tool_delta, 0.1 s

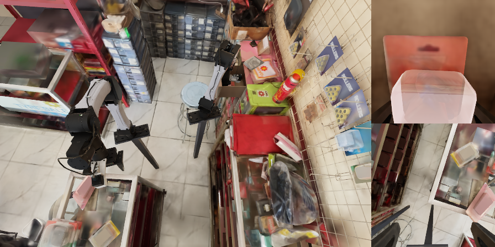R -294 719 119, 12 89 -45, -97 0 -26, 92. L 294 1122 816, 15 99 -1, 0 -1 -100, 91. Camera 1313, 0 91 41, 100 0 0

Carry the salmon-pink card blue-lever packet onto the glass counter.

R500500500 L501501502500500500501
